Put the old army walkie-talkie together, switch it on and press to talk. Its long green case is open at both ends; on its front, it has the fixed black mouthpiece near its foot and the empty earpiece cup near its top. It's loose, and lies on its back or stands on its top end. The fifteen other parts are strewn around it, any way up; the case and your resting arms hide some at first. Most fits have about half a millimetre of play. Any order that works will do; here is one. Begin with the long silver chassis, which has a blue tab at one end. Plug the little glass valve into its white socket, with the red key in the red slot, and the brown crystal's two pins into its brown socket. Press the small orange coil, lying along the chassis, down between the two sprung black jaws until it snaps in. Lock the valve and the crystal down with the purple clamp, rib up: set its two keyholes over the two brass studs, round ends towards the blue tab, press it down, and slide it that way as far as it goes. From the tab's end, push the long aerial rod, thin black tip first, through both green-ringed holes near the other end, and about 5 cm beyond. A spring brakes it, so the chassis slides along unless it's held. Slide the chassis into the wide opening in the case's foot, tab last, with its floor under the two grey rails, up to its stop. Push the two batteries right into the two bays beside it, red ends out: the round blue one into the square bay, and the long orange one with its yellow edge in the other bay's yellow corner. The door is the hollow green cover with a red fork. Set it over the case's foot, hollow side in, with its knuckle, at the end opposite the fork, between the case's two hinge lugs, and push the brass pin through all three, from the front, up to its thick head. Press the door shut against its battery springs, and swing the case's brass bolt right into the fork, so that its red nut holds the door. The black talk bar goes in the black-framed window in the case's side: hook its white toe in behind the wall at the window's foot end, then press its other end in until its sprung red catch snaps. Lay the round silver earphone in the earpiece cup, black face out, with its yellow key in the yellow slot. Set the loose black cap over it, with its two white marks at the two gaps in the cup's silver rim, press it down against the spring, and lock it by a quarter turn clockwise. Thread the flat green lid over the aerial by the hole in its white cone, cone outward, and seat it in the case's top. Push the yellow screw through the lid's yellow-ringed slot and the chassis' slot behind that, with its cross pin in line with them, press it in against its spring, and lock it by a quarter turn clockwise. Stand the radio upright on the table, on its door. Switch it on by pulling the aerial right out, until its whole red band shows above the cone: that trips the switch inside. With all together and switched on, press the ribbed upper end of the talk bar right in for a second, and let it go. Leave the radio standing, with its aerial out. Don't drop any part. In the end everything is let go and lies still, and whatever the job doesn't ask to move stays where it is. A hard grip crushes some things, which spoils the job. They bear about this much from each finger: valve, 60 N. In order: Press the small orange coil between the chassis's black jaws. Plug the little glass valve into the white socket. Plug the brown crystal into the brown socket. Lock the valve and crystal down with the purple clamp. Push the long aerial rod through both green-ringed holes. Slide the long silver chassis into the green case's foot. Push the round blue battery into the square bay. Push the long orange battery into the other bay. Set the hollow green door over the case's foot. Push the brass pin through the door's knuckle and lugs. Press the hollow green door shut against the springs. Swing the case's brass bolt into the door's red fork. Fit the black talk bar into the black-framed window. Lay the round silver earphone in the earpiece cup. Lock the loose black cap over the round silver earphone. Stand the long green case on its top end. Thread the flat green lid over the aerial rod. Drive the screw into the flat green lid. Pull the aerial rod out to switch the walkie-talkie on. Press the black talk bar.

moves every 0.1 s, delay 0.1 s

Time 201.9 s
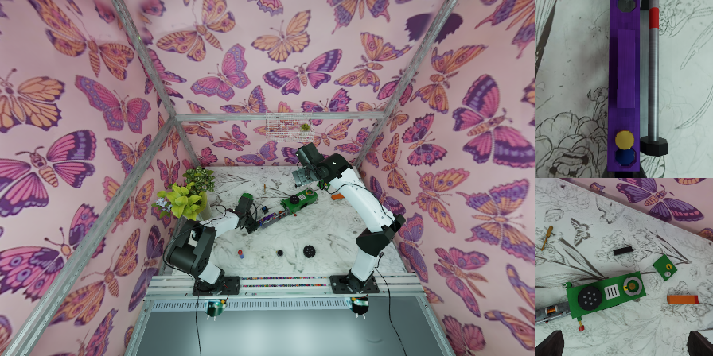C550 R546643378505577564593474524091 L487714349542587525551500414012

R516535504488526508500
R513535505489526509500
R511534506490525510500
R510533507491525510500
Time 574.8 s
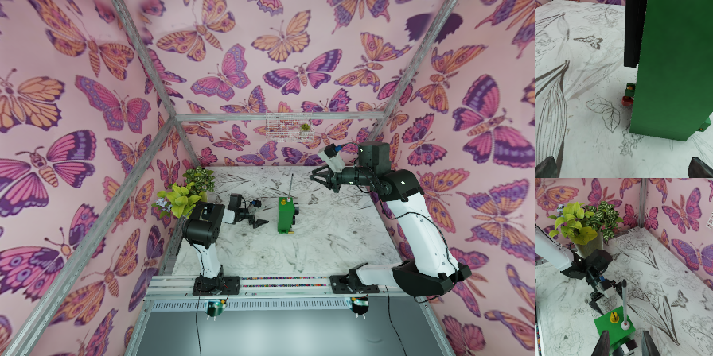C550 R539613351419542541546500589025 L498707361592535517518499402092

L499511507501498506500
L500510507501499506500
L500510507501499506500
L500509507502499505500
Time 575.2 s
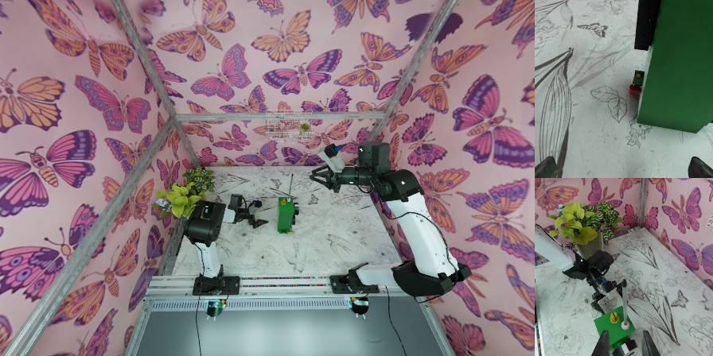C550 R539613351419542541546500589025 L497710363590539518520499402092

L500506505501499504500
L501503504501500503500
L501501503502500502500
L502500503
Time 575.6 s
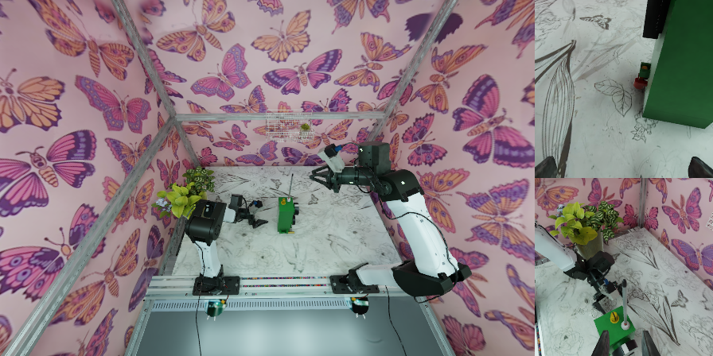C550 R539613351419542541546500589025 L497712363589541519521499402092

L502500503
L502500502
L502500502
L502500501
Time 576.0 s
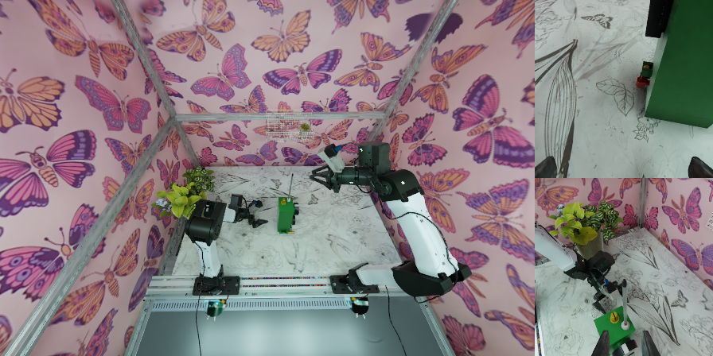C550 R539613351419542541546500589025 L497712364589542520522500402092

hold
hold
hold
hold
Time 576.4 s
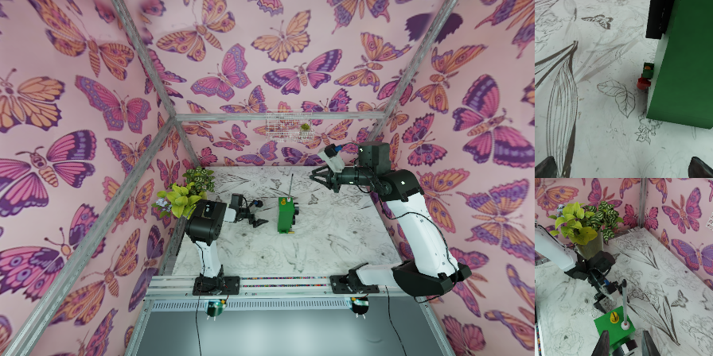C550 R539613351419542541546500589025 L497712364589542520521501402092

R501514506498499498491
R501528512497497496491
R500535514496496495485
R499542518495495494487
R497543519495494494490
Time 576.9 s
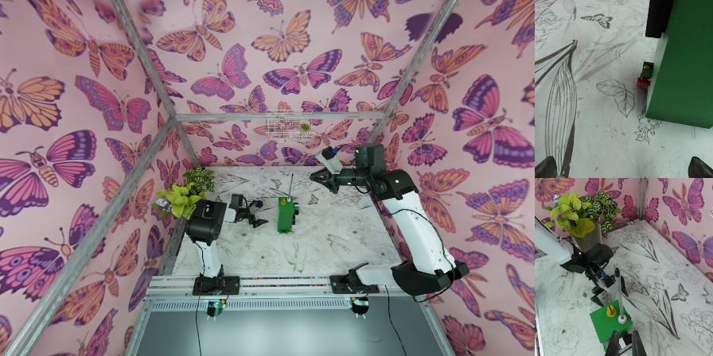C550 R540621354421547539545501589002 L497712364589542520521501402092

R497539517495493495500
R497540517495493495500
R498542517495492495500
R498539514495493495500
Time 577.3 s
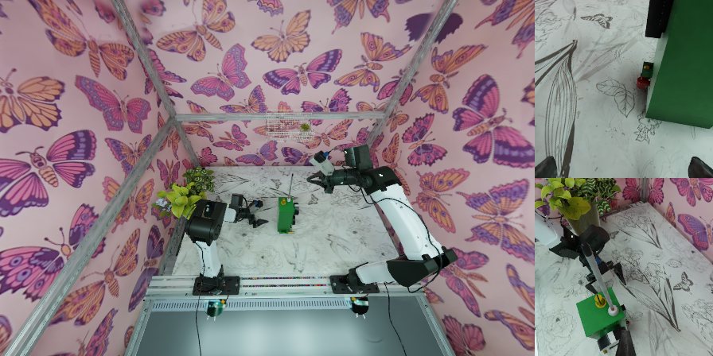C550 R540632360423554533542503591000 L497712364589542520521501402092

R498542515495492495500
R498543515495492495500
R499540513495493496500
R499543514494493495500
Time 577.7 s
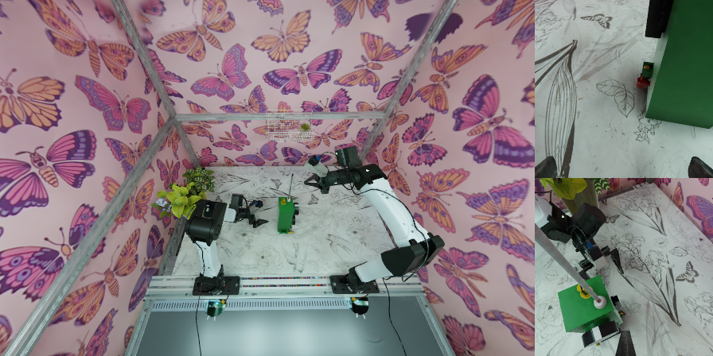C550 R540644365425560527538505592000 L497712364589542520521501402092

R499544514494492495500
R499541512494493496500
R500543513493493496500
R500544512493493495500
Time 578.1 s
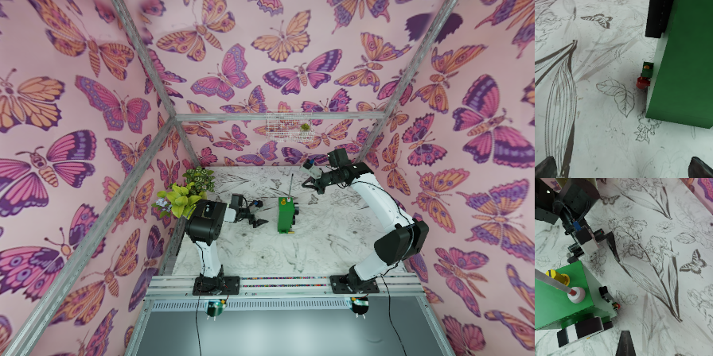C550 R540655370427566521534508594000 L497712364589542520521501402092

R500541511494493496500
R500543511493493495500
R501542512493493495500
R501537511494493496500
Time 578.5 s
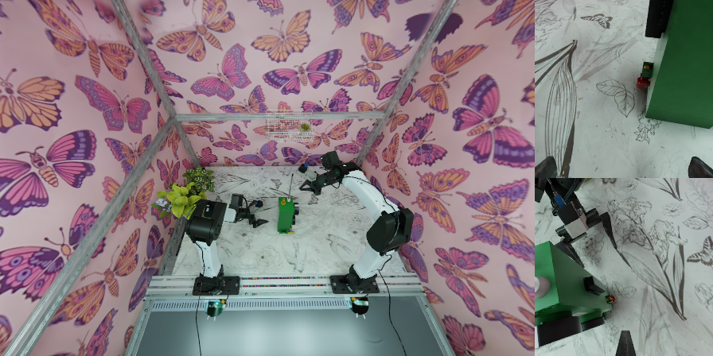C550 R539668375430570513529511595000 L497712364589542520521501402092

R501540509492492496500
R501542506490491496500
R500538504490492497500
R499543500487490498500
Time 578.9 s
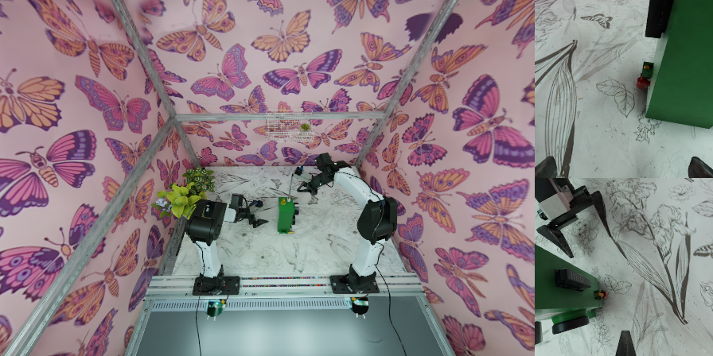C550 R538680380433574504523516596000 L497712364589542520521501402092

R498544497485489499500
R498538496486489500500
R495540490484488502500
R491540485482487503500
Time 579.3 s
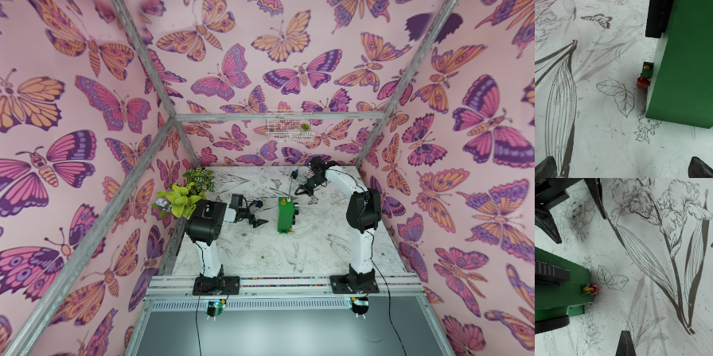C550 R537692383435576491515523596000 L497712364589542520521501402092

R492529485484489504500
R489531481484489504500
R488529478484489504500
R488521480486490504500
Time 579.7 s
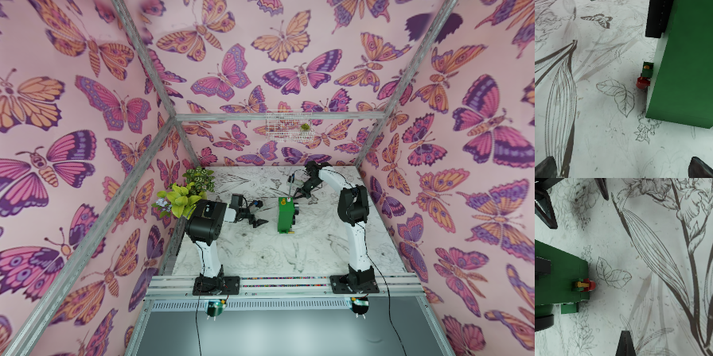C550 R536702383436574479506532595000 L497712364589542520521501402092

R486521477486491504500
R485518474487492503500
R485516475487492503500
R488512479489494503500
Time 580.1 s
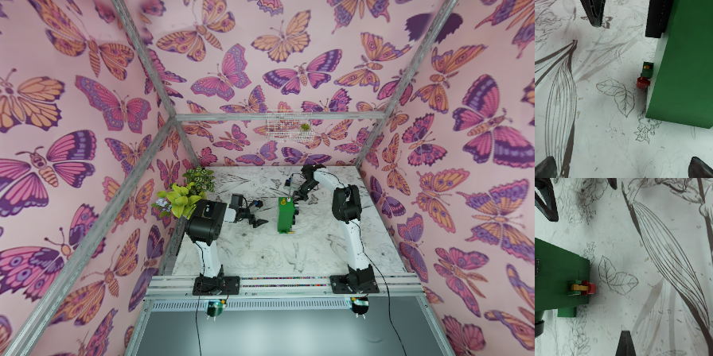C550 R532708380438572470499537593000 L497712364589542520521501402092

R490511480489495503500
R492510479489496503500
R492510480488496503500
R491512480488496503500
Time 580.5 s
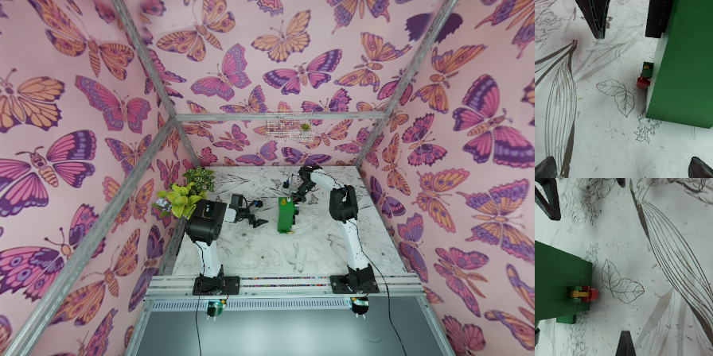C550 R530711379438571467495538592000 L497712364589542520521501402092

R491512480488496502500
R491510479489496502500
R492509480489496502500
R493506482490497502500
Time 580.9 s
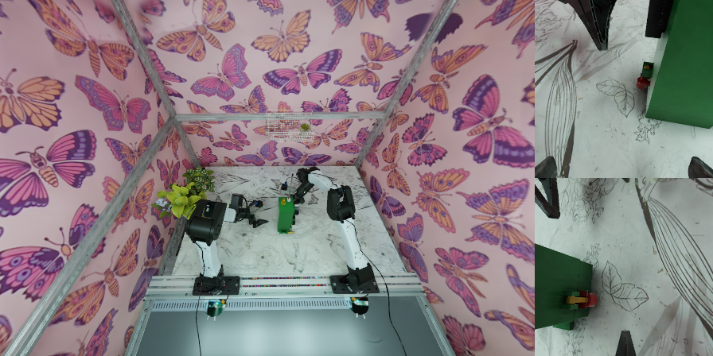C550 R528713378439570464492540591000 L497712364589542520521501402092

R495505483490498502500
R497504483490499502500
R497503483490499502500
R497504483490499502500
R498504484490499502500
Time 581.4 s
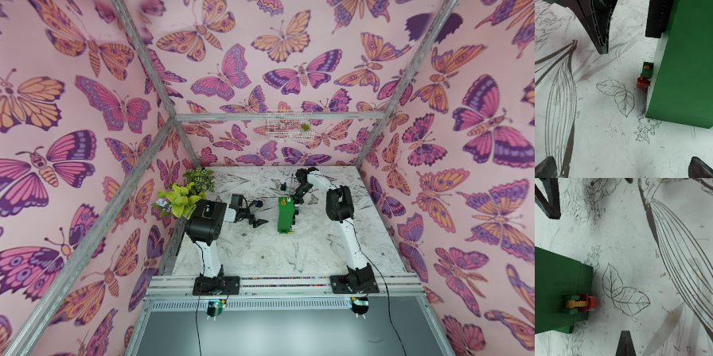C550 R527714377439569463491541591000 L497712364589542520521501402092

R498504485491499501500
R499504488493499500500
R500502492495500500500
R500500496
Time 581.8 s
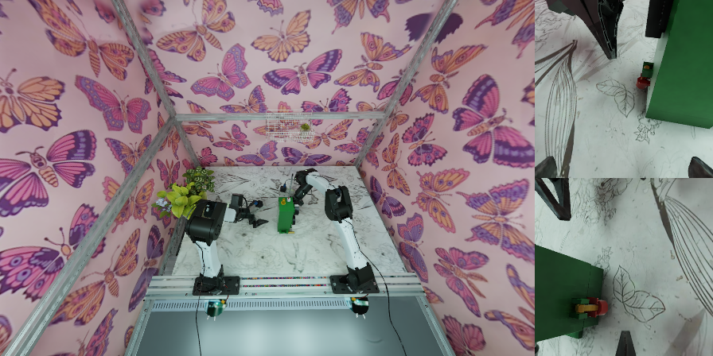C550 R527715374438566457490547588000 L497712364589542520521501402092

hold
hold
hold
hold
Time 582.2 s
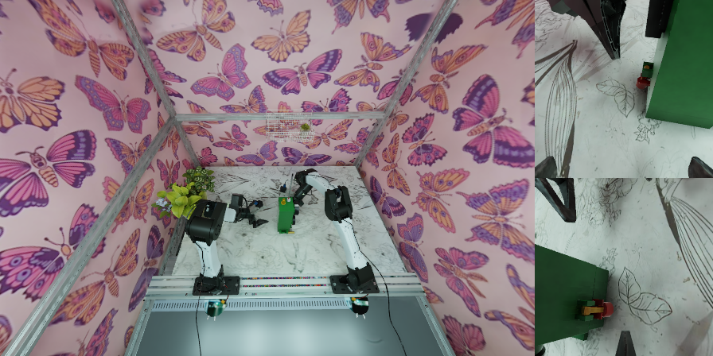C550 R527715373438565456490548587000 L497712364589542520521501402092

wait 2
R497505497
R494510493
R493508494
R489502497504500501500
R488497501506501502500
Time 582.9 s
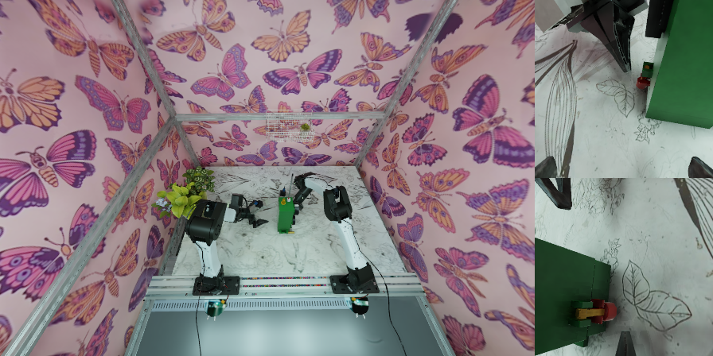C550 R526720369440564453490553584000 L497712364589542520521501402092

R490495502506501502500
R491490504507501502500
R491492504508500501500
R492492503507500501500
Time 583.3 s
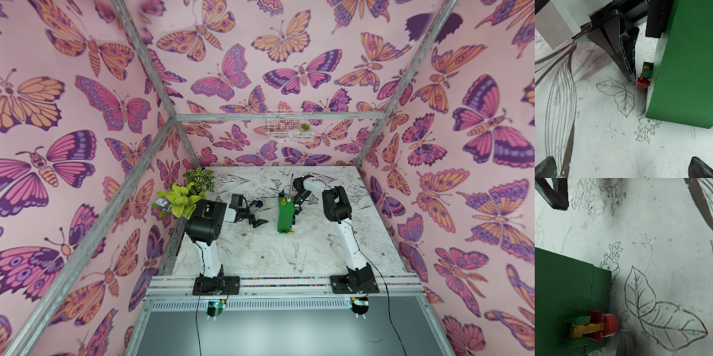C550 R525722367438563453491554584000 L497712364589542520521501402092

R493492502507500501500
R495493502507500501500
R496493501507500500500
R496493500506499500500
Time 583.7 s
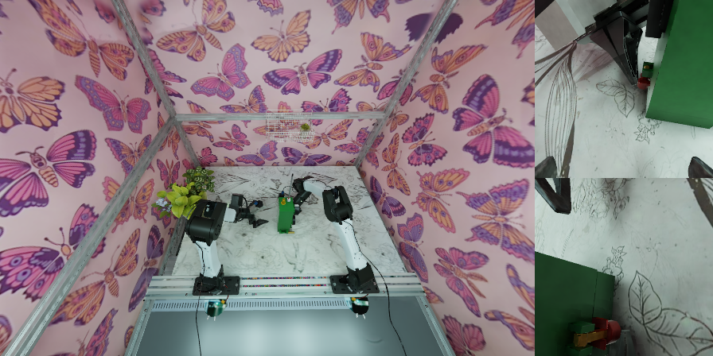C550 R524722366437562454491553584000 L497712364589542520521501402092

R496493501506499499500
R496493501505499499500
R496493501505499499500
R496493501505498499500
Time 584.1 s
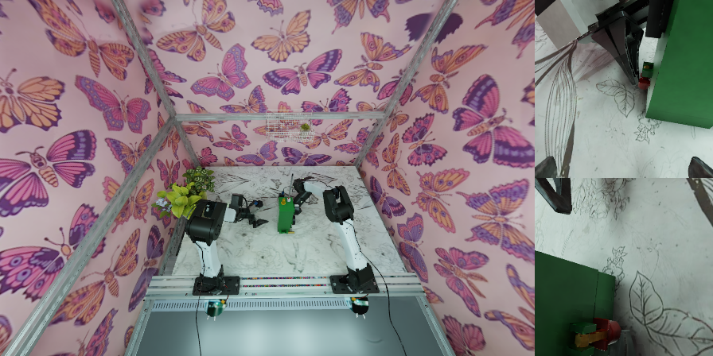C550 R524722366436563455491552585000 L497712364589542520521501402092

R496493501505498499500
R496493501505498499500
R496493501505498499500
R497493501503499499500
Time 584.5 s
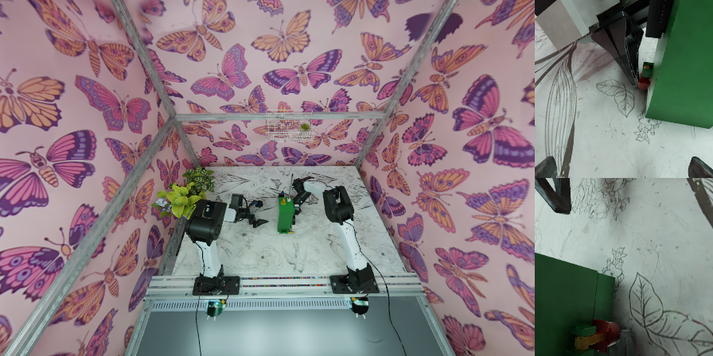C550 R523722366438565456490549586000 L497712364589542520521501402092

R499493501
R501493501
R501493501
R501493501
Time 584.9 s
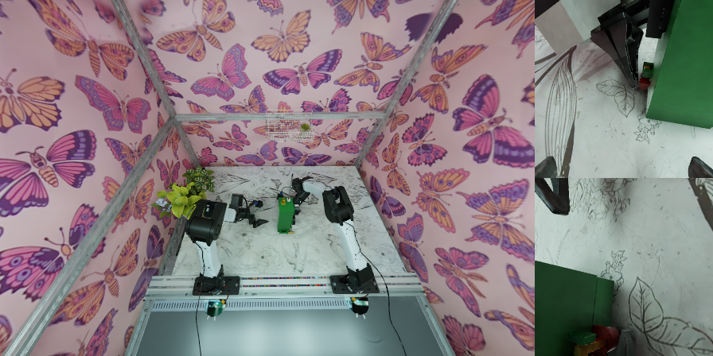C550 R523722366439566456490548587000 L497712364589542520521501402092

R501494501
R501495500
R501496500
R501496500
R500496500
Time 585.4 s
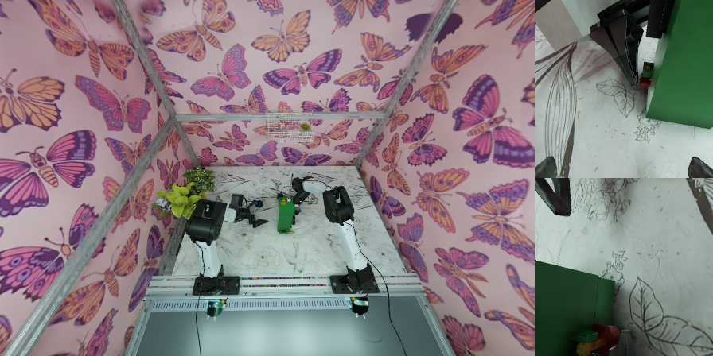C550 R523721366439566457490548587000 L497712364589542520521501402092

R500498500
hold
hold
hold
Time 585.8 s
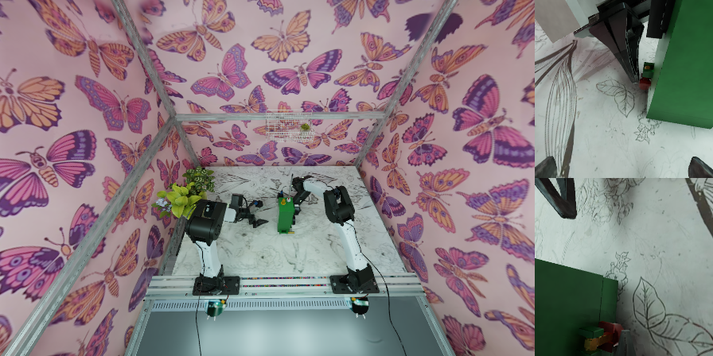C550 R523720366438566456490548587000 L497712364589542520521501402092

hold
R499502500
R500502500
R500502500
R500502501
R500502500
R502500506 L503489496500502496500
R505498513 L505478491501505492500
R510493518501501500500 L507469487501506488500
R516495520 L508461485503507486500
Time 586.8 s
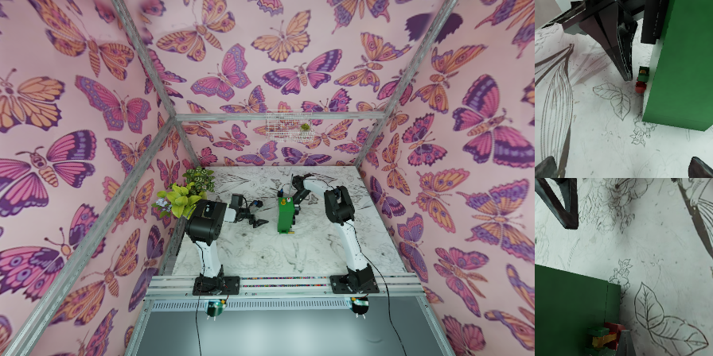C550 R522714369436565458489547588000 L498709363591538517518499402092

R526495519501503497500 L508456483503507485500
R529493520502504496500 L508455483503508485500
R531488520505506495500 L509456482503508485500
R532481523509507495500 L509456482503508485500
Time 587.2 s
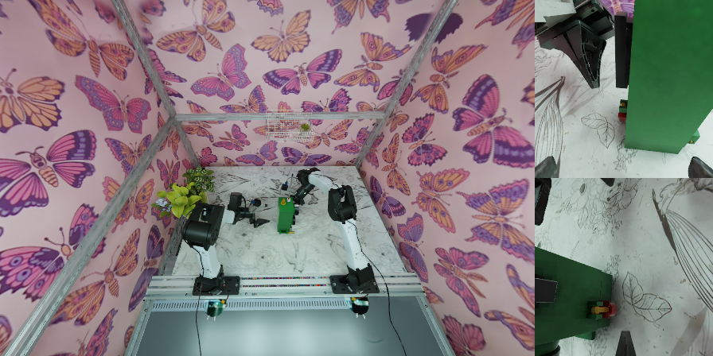C550 R529709375434564462495547588000 L501699359596524511512499401092

R533473525512508494500 L508457481503508485500
R534465527514509494500 L508456483503508484500
R525476520512507494500 L505465488504506488500
R516490513508504494500 L503475493504504493500
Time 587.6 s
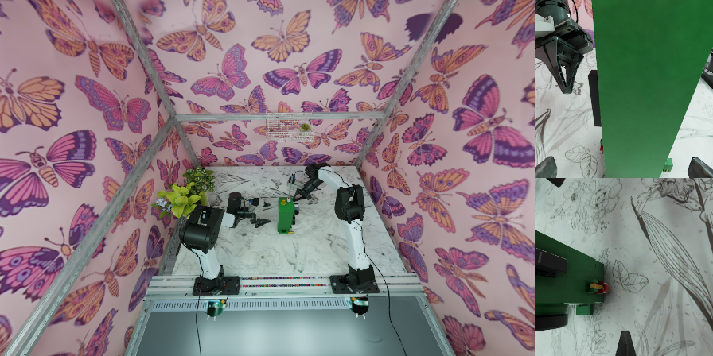C550 R536700381431567472502540592000 L503690355599512505505498400092

R509502508505501494500 L500485497503501497500
R507509507504500494500 L500491498
R506509507504500494500 L500492498
R506509506504500495500 L500493498
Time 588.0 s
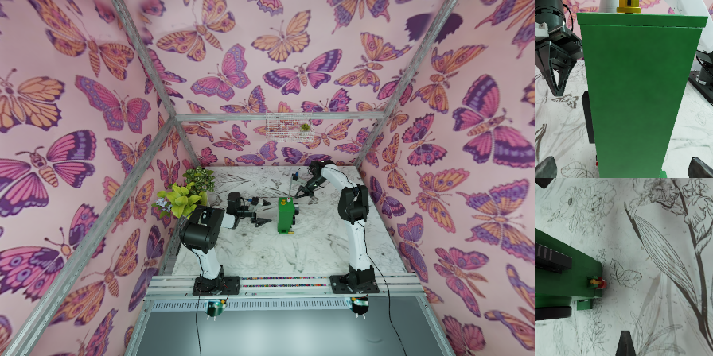C550 R539698382431569476505538592000 L504687354600508502502500400092

R505507506504500496500 L499494498
R503505505503500497500 L499496499
R502504503 L500499501
R501502501 L500501501
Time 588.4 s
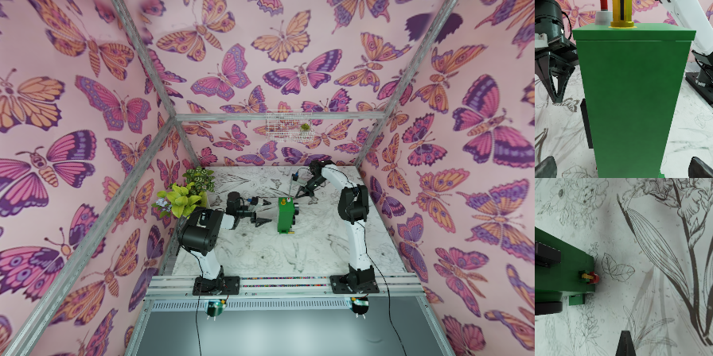C550 R540699384434572478506535594000 L504685353600507503502501400092

L500502501
L500502501
hold
hold
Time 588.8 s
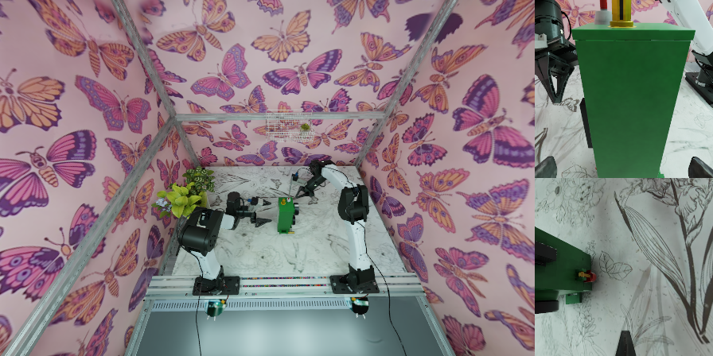C550 R540699384434572478507534594000 L504685353600507503503501400092

hold
hold
hold
hold
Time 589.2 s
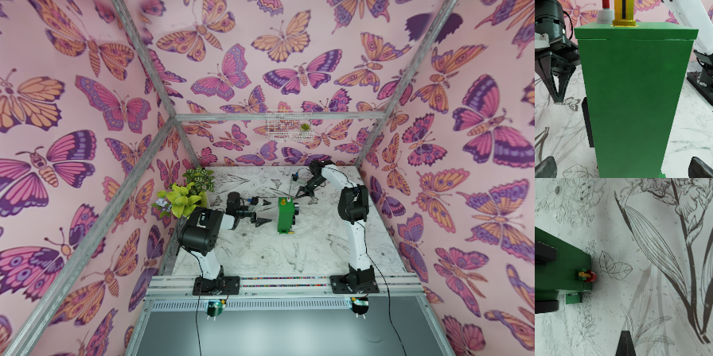C550 R540699384434572478507534594000 L504685353600507503503501400092

L507501500500501500500
L515501501
L520502501499501499500
L521503504
L518503507
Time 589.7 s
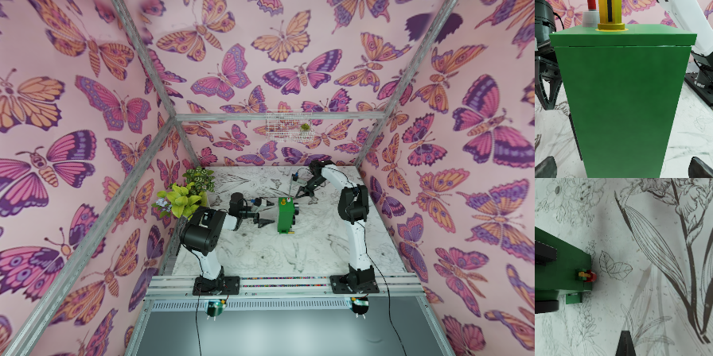C550 R540699384434572478507534594000 L509686351600507501501501400092

L517501509
L517499510
L517501509
L516502508
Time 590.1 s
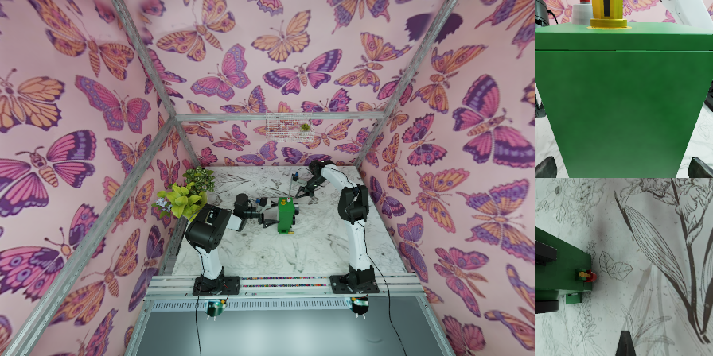C550 R540699384434572478507534594000 L514686352600507501501501400092

L513502508
L511501508
L510501508
L510502508
